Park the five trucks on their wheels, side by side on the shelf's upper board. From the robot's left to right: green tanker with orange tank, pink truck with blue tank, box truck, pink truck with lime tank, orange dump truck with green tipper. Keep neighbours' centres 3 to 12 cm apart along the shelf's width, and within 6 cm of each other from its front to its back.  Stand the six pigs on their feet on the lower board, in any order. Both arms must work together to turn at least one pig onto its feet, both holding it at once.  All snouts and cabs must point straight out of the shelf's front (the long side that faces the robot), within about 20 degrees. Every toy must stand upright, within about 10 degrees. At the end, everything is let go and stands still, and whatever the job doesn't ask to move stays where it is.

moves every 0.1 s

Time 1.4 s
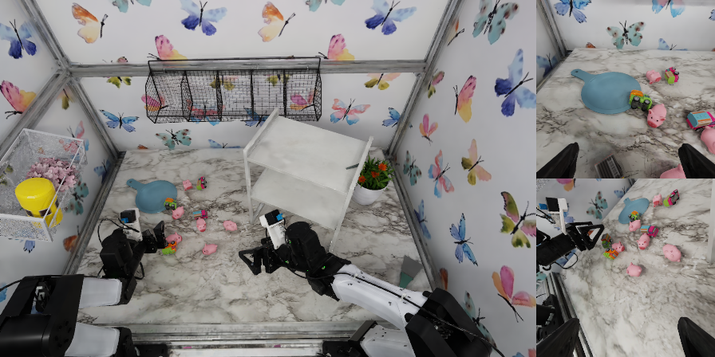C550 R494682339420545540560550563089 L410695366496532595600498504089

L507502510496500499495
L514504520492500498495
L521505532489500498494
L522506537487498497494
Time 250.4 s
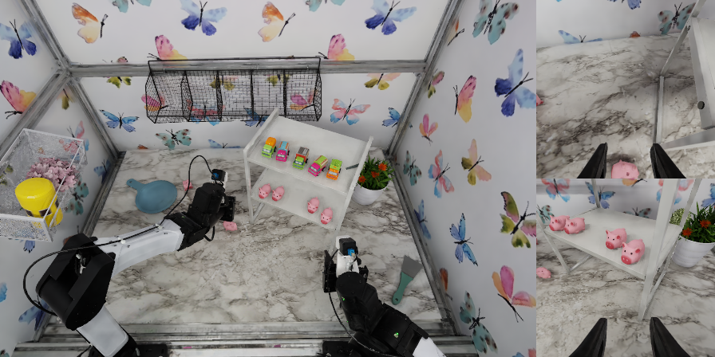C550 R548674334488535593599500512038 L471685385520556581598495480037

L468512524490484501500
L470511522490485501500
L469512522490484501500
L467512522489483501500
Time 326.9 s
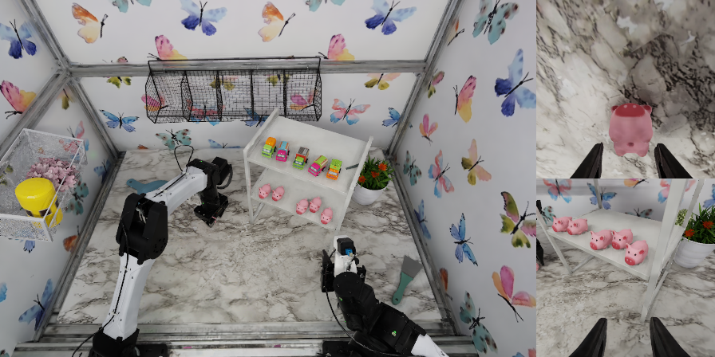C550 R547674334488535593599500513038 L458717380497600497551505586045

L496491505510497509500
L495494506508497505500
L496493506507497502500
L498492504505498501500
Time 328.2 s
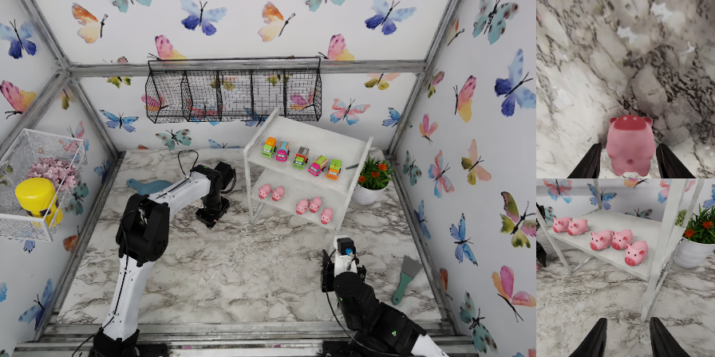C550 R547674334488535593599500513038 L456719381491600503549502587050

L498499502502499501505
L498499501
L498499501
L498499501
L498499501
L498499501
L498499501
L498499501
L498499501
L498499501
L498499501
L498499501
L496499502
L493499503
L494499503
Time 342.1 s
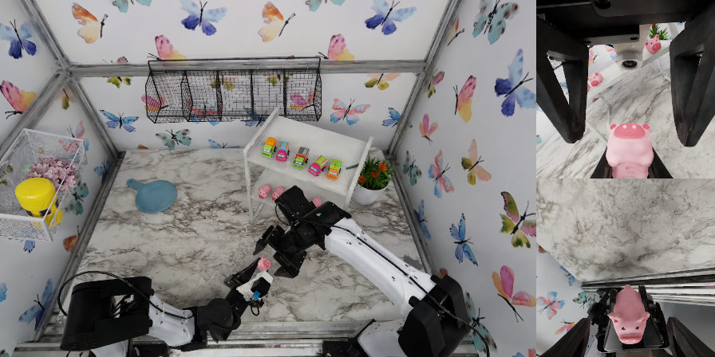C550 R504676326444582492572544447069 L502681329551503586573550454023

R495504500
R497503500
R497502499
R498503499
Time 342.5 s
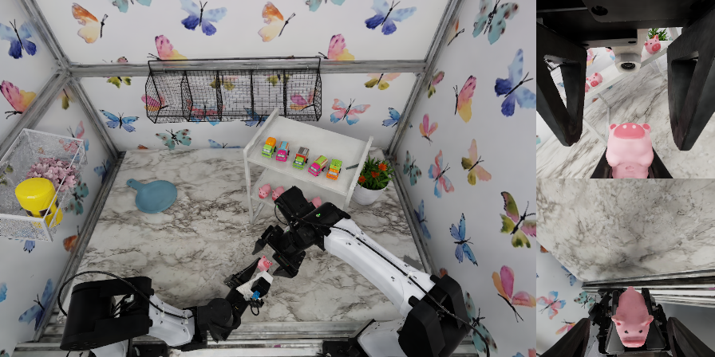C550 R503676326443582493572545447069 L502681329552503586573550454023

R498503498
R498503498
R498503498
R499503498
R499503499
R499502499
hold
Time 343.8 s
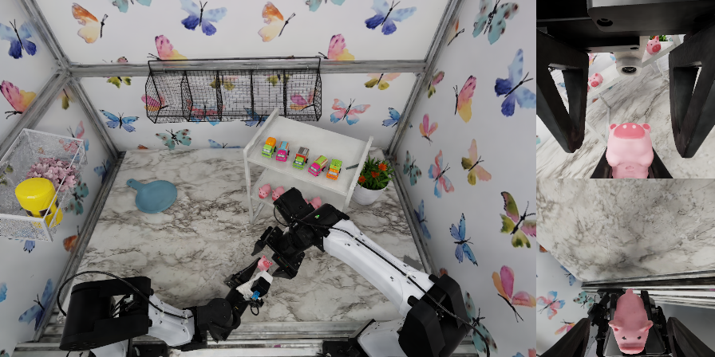C550 R503677326443582493572545447069 L502681329552503586574549454023

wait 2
R500501499
R499502499
R499502499
hold
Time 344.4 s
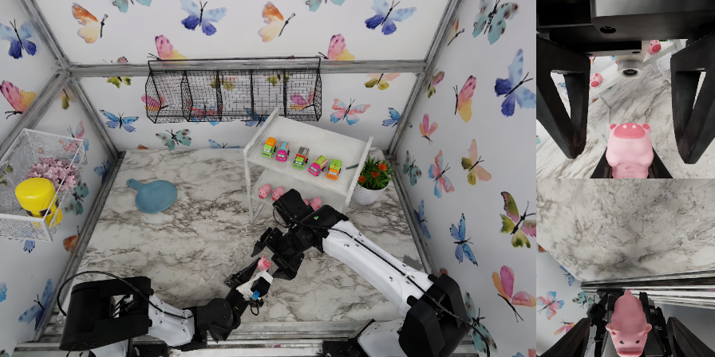C550 R503678325443582492572545447069 L502681329552503586574549454023

hold
hold
hold
R501499500500500500460
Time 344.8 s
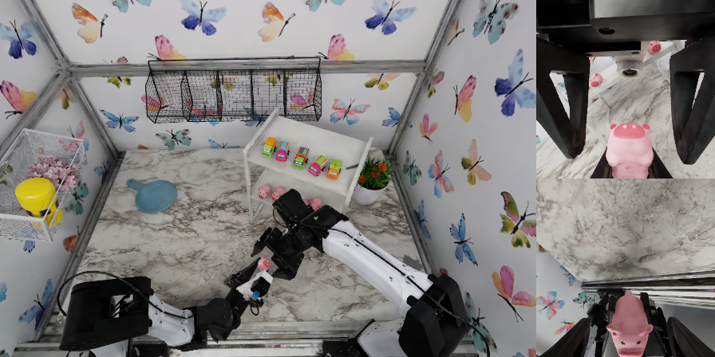C550 R502678326443582492572545447069 L502681329552503586574549454023

R501499500500500500460
R501499500500500500469
R500499500501500500490
R500499500501500500495
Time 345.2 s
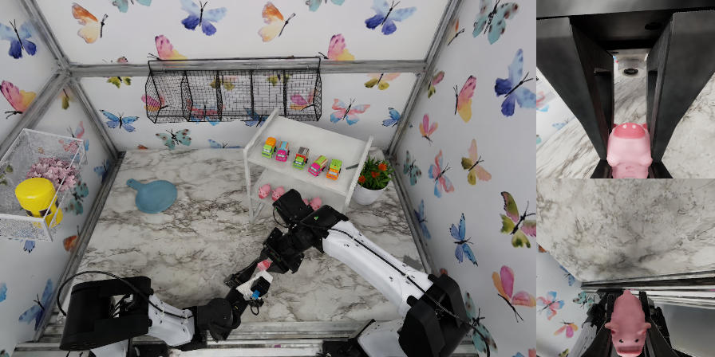C550 R503678325443582492572545447025 L502681329551503586574550454023

hold
hold
hold
R500499500500500500506
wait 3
L500500500500500500520
L500500500500500500520
L500500500500500500513
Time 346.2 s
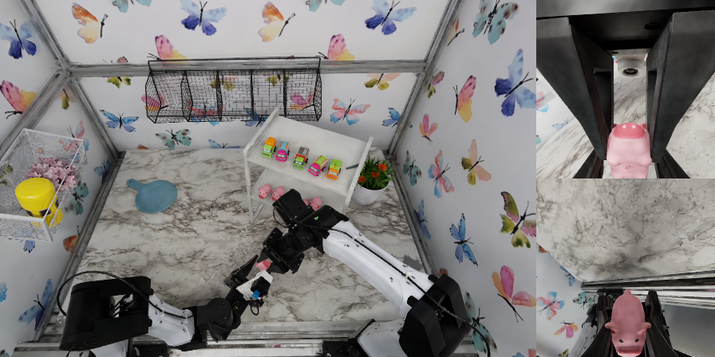C550 R503678325443582493572545447025 L502681329552503586574550454042

hold
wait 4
R507490504502500498500 L494499489
R514482507504500497500 L487499478
R514481510508501493500 L474500472
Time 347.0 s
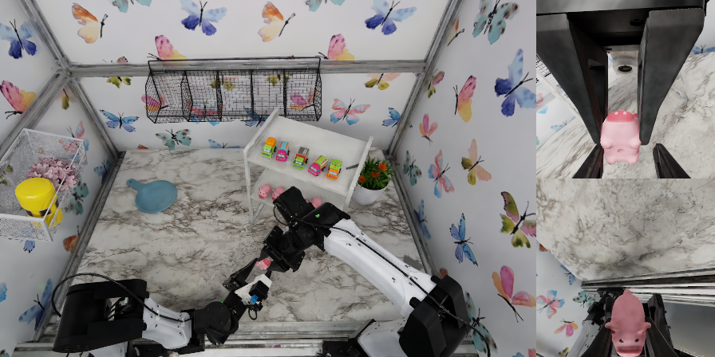C550 R503676325443582493572545448025 L502680327553503585573549452043

R513487512511502489500 L463504472
R511494511511503488500 L462505479500496501500
R510498513513503486500 L459504483500495501500
R510500515514504484500 L457504484500495501500
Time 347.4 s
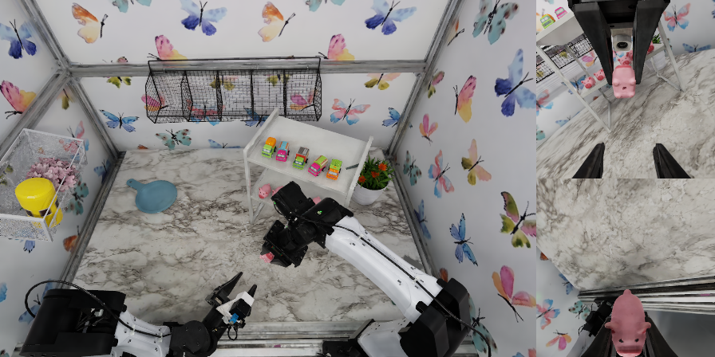C550 R505672329451587503576544452025 L492679316555502584572549451043

R509500516514504485500 L460504488500496501500
R509500520515506484500 L473504495500496501500
R510502523517507482500 L485506501500496502500
R510502525519508480500 L492508502500496503500
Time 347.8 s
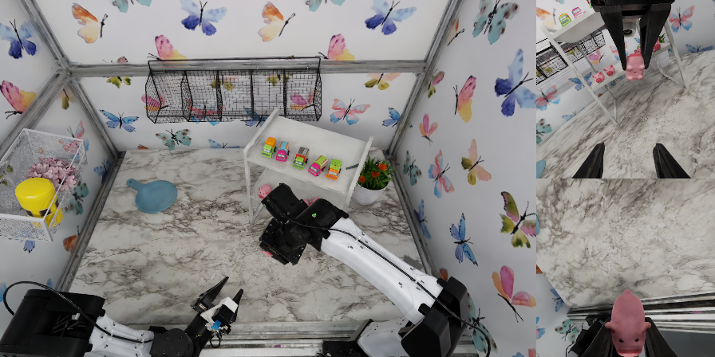C550 R506670332463591517581541458025 L485678313554501584574547452043

R510502527520509478500 L494508501500497503500
R511500529521509478500 L494508501500498504528
R512499530522510478500 L495508501500498504528
R514498530523510478500 L495509501500498504515
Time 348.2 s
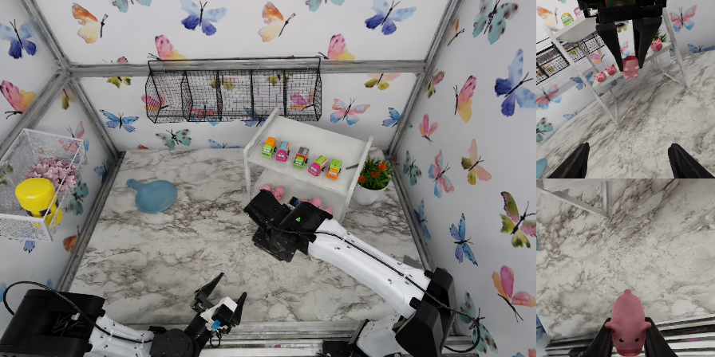C550 R506670337481591535586533462025 L484678314553501585575547453070

R514497530523510478500 L495509501500498504500
R514496530523510478500 L495509501500498504500
R513494530524509478500 L496509500500499504500
R513493530525509477500 L496509500500499504500
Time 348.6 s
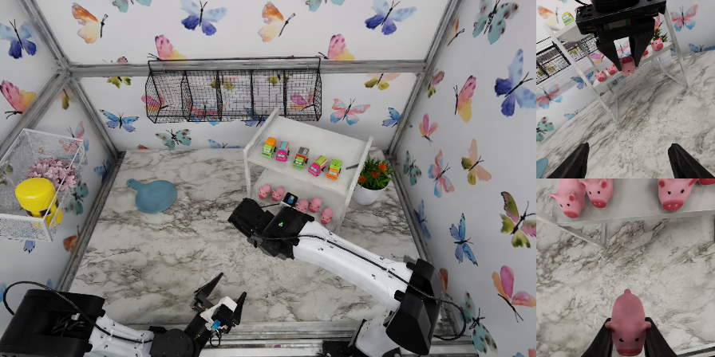C550 R507671342497586551590525463025 L484678314552501585575547453070

R513491529525509478500 L496509500500499504500
R512490530526509478500 L496508500500499504500
R511489530526509479500 L496508500500499504500
R510487529527508479500 L496508500500499504500
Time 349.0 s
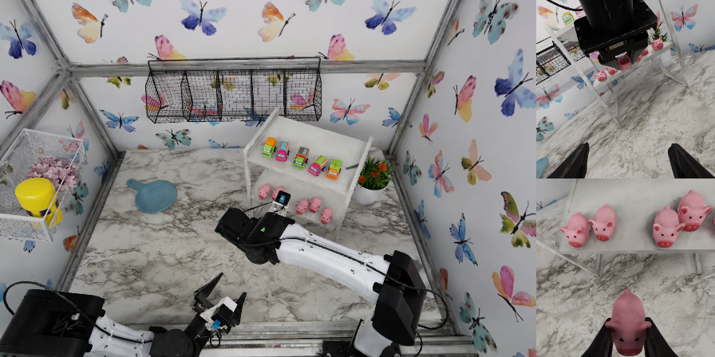C550 R509671348516573566592514463025 L484678314552501585575547454070

R509487528526508480500 L496508500500499504500
R508487521521506485500 L497508500500499504500
R507488519519506486500 L497508501500499504500
R507489516518505486500 L497508500500499503500
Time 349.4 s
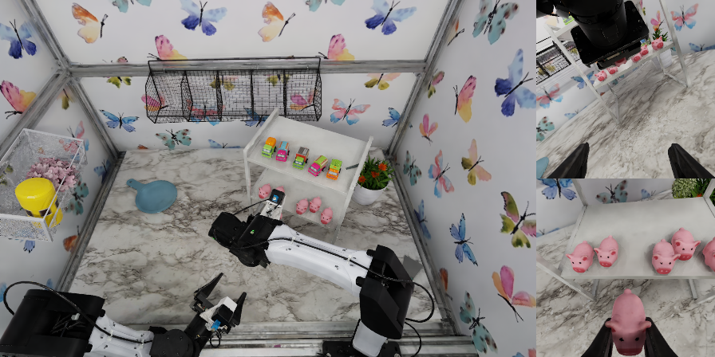C550 R510668354529556577592507461025 L484678314552501585575547454070

R506492516518505485500 L497508500500499503500
R505494513515504487500 L497508500500499503500
R506495512514504487500 L497507500500499503500
R507495511513504486500 L497507500500500503500
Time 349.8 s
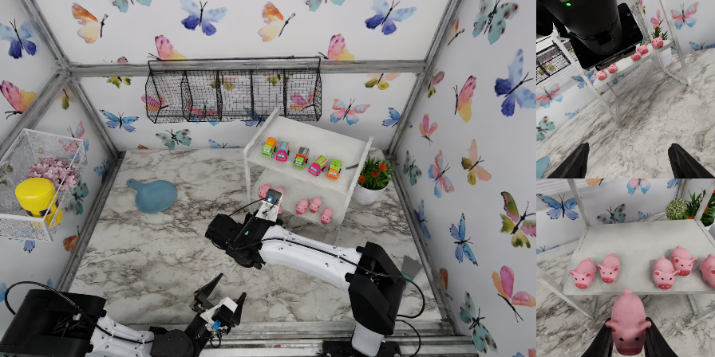C550 R511667357534546582591506459025 L484679314552501585575548454070

R507497512513504485500 L497506501
R507498509510503487500 L497506501
R507499506508502490500 L498505501
R507498504506502492500 L498504500
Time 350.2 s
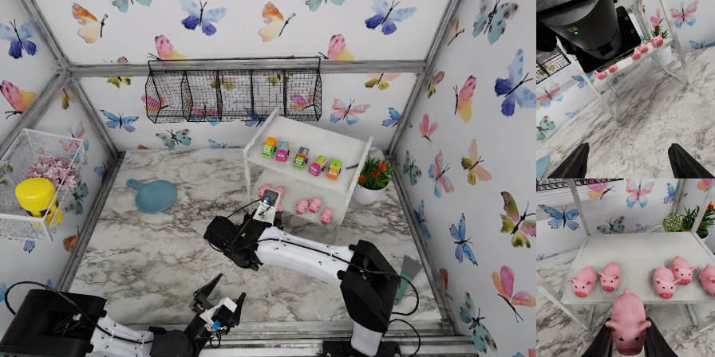C550 R511667359538537585591503458025 L484679314552502585574548454070

R506498504505502493500 L498504500
R506498503504502493500 L498504500
R506498503504502493500 L498504501
R506498503504502494500 L498504501
R506499503504502494500 L498504501
R506499503504502494500 L498504501
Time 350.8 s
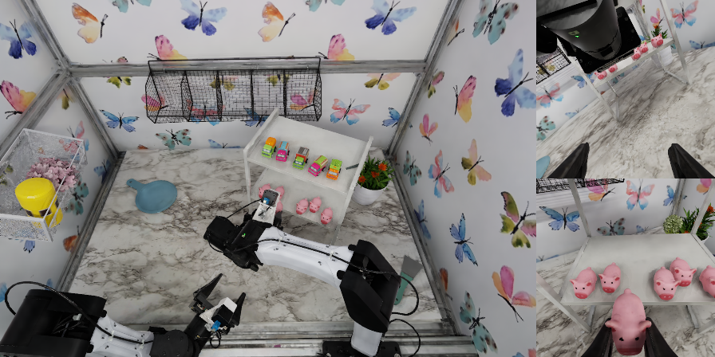C550 R511666360538536585591503458025 L484679314552502585574548454070

R506499503504502494500 L498504501
R507499502503502493500 L498504500
R507499502503502493500 L498504500
R507499502503502493500 L498504500
R507499502503502493500 L498503501
R507499502503502494500 L499503501
R507499502503502494500 L499503501
R507499503503502494500 L499503500
R507499502503502493500 L499503500
R507499502503502493500 L499503500
R507499502503502493500 L499503501
R507499502503502494500 L499503501
R507499502503502494500 L499503501
R507499502503502494500 L499503500
R507499502503502493500 L499503500
R507499502503502493500 L499503500
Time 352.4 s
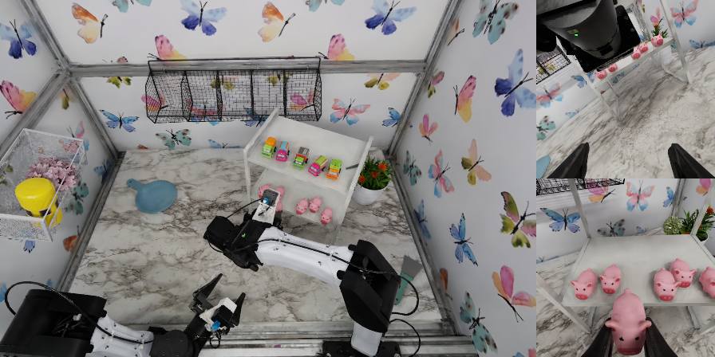C550 R511666360538536585591503458025 L483679314552502585574549454070

R506500502503502494500 L499503500
R505501502502502494500 L499503500
R505502502502501495500 L499503500
R504502502502501495500 L499502501
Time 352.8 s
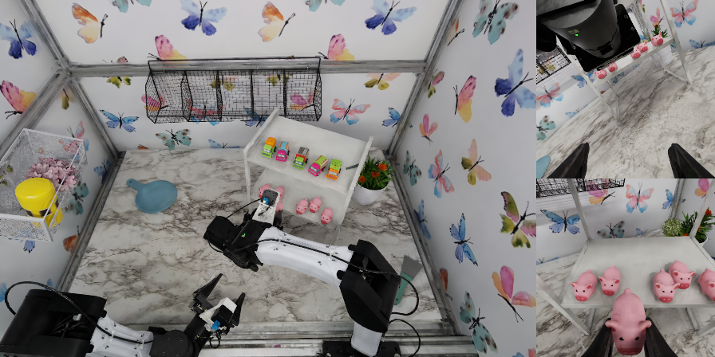C550 R511666360539535585591503458025 L483680314552502585574549454070

R504502501502501495500 L499502501
R504500501502501496500 L499502500
R504500502502502496500 L500502500
R509500510503502496500 L500502500
R513500519504502496500 L499502501
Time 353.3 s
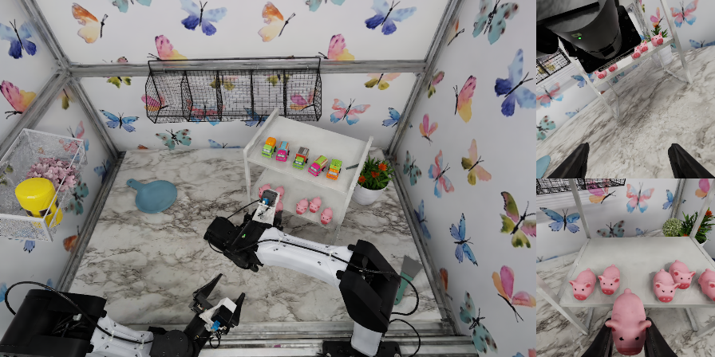C550 R511667360539534585591500458024 L483680314552502585574549454070

R516503527505502496500 L500502500
R516500530506502497500 L500502500
R509495524507501500500 L500502500
R504495520507500501500 L499502501
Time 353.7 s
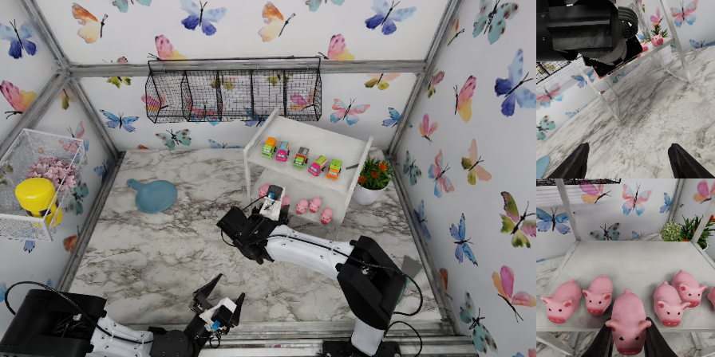C550 R516671368542532585590497456024 L483680314552502585574549454070

R504497516506500501500 L499502500
R505500514505500501500 L500502500
R506499513505501501500 L500502500
R504497509504501502500 L499502501
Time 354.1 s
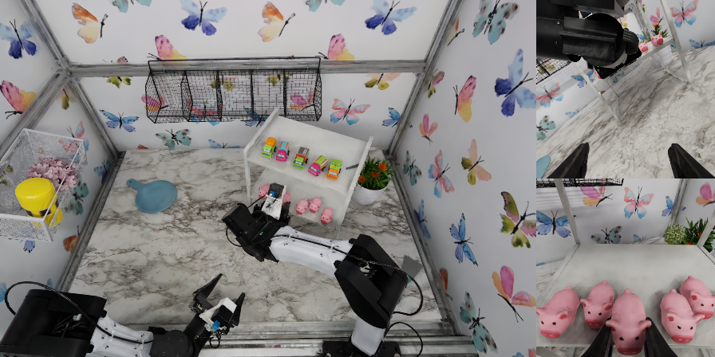C550 R517672372542529586590498457024 L483680314552502585574549454070

R502499507504501502500 L500502500
R502502505503501502500 L500502500
R503506505 L500502500
R504508505 L499502501
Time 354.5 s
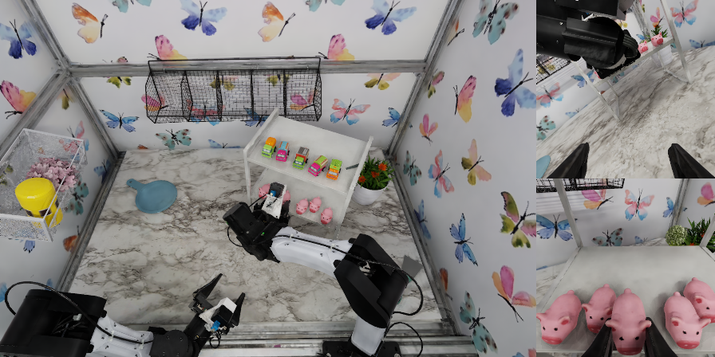C550 R517672373541528587590500457024 L483680314552502585574549454070

R504509505 L500502500
R503508504 L500502500
R502507503 L500502500
R501506503 L499502501
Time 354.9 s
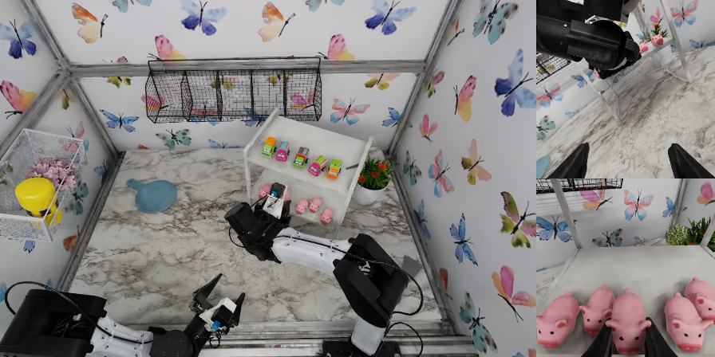C550 R517673373541527587590501457024 L483680314552502585574549454070

R502506502 L500502500
R502507502 L500502500
R502507502 L500502500
R502507502 L499502500
R502507502 L500502500
R502507502 L500502500
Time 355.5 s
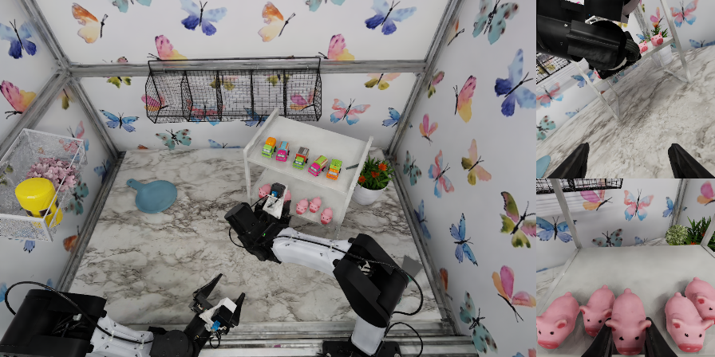C550 R517673373541527587590502457024 L483680314552502585574549454070

R502506502 L500502500
R501504502 L500502500
L500502500
L500502501
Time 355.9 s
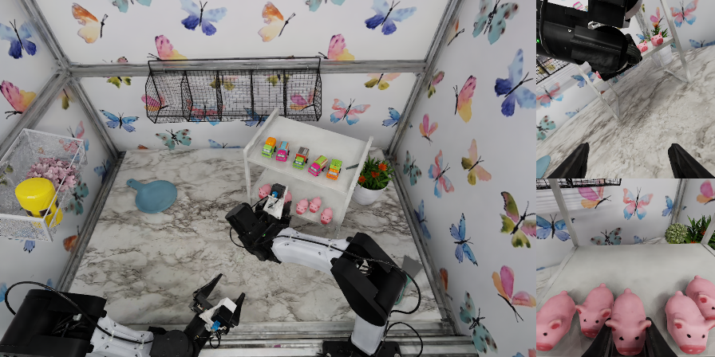C550 R518674374542527587590501456024 L483680314552502585574549454070

L500502500
hold
hold
L500502501
L500502501
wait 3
R500500500500500500514
R500500500500500500512
R500500500500500500507
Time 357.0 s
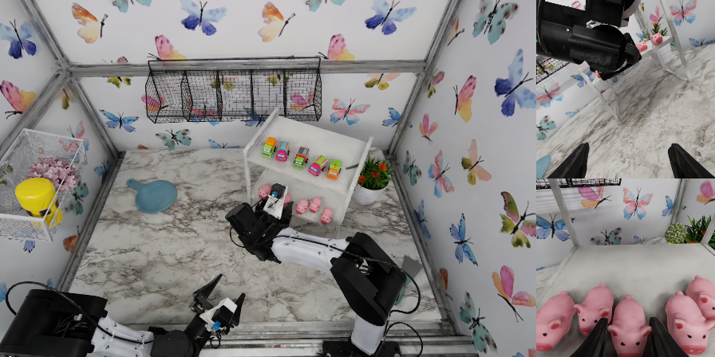C550 R518674374542527587590501456036 L483680314552502585574550454070

hold
hold
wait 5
R494497491
R488495482500499500500
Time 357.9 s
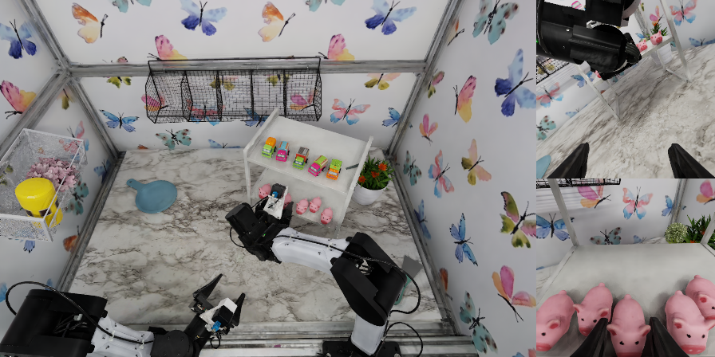C550 R518675374542527587590501456036 L483680314552503585574550454070

R484490470
R480486461501499500500
R488487467
R494490467502502498500
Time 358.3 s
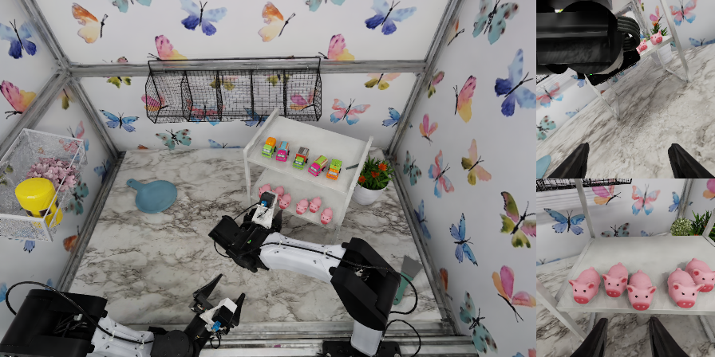C550 R510672364537530588592503460036 L483680314552503585574550454070

R498492469502503497500
R497491469502502497500
R498489473503501497500
R502489477503502496534
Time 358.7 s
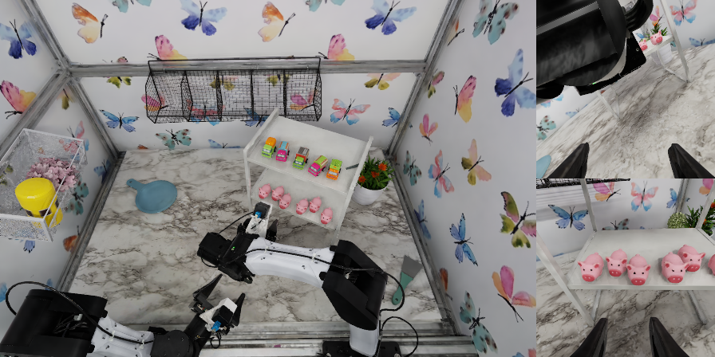C550 R506672357537531588592503460036 L483680314552503585574550454070

R503490482503502496534
R501490484503501496519
R501490485503500496500
R501489487504500497500
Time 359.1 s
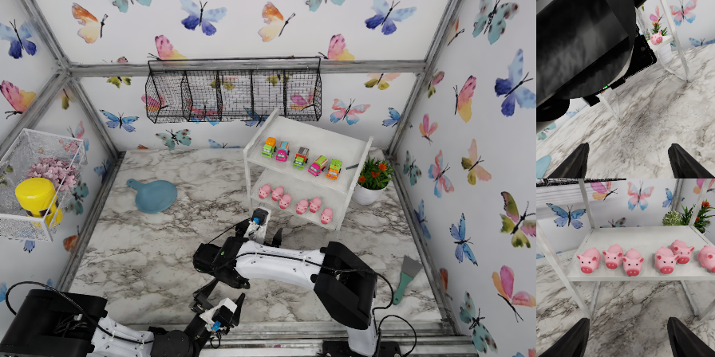C550 R506672352539531587591503458070 L483680314552503586574550454070

R500489488504500497500
R500490489503500496500
R499490489503499496500
R500490492503499496500
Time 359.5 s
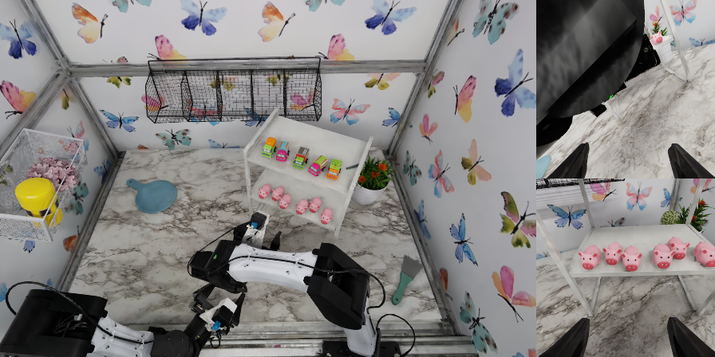C550 R505672349539530587591503458070 L483680314552503586574550454070

R502490494503499496500
R502490497502499496500
R502490497502499496500
R501490498502498496500
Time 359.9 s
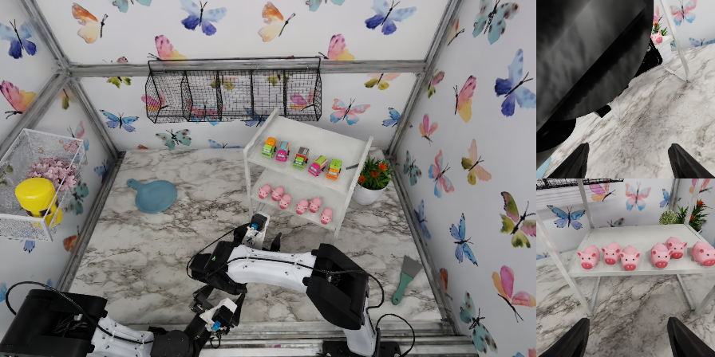C550 R505672348540530587590504457070 L483680314552503586574550454070

R501490498502498496500
R501491498502498496500
R501491498502498496500
R501491498502498496500
R501491498502498496500
R501491498502498496500
R501491498502498496500
R501491498502499496500
R501492498502499497500
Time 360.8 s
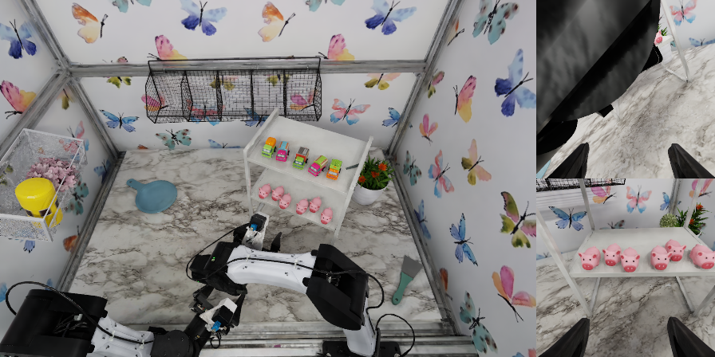C550 R505671348540528587591502458070 L483680314552503585574550454070

R501493499
R500496499
R500496500
R500497500
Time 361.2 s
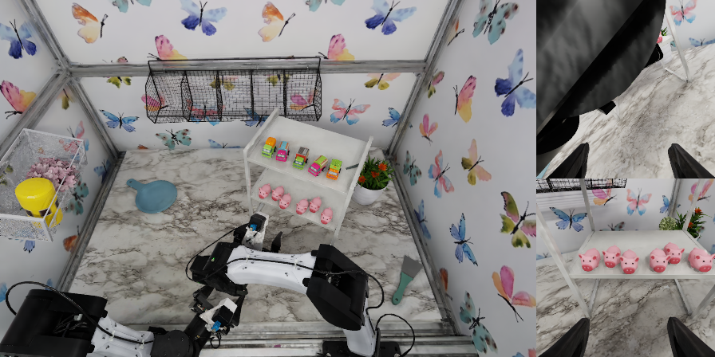C550 R505670348540527588591501458070 L483680314552503585574550454070

R499497500
R499497500
R499497500
R500497500
R500497500
R500497500
R499498500
R499498500
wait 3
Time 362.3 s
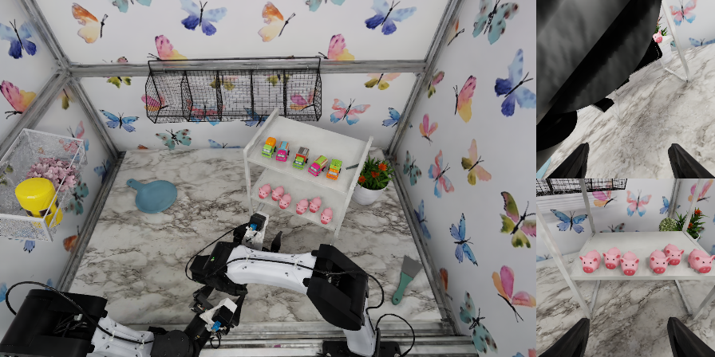C550 R505669348540527588591502458070 L483680314552503585574550454070

hold
hold
hold
hold
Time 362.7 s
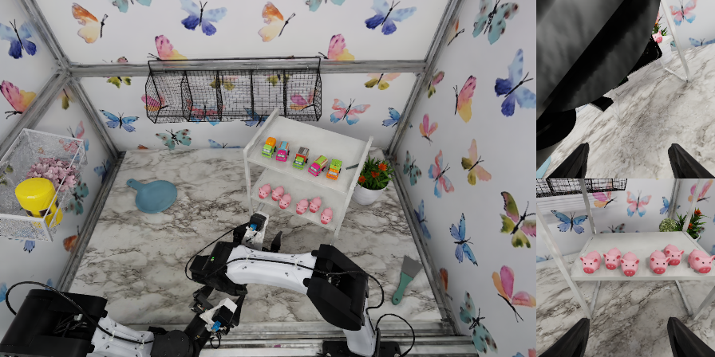C550 R505669348540527588591502458070 L483680314552503585574550454070

hold
hold
hold
hold
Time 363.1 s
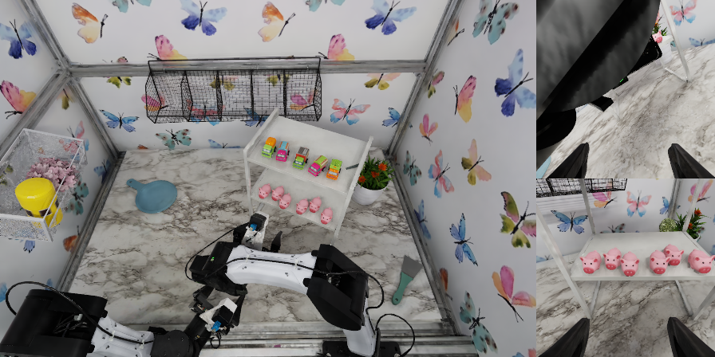C550 R505669348540527588591502458070 L483680314552503585574550454070

done
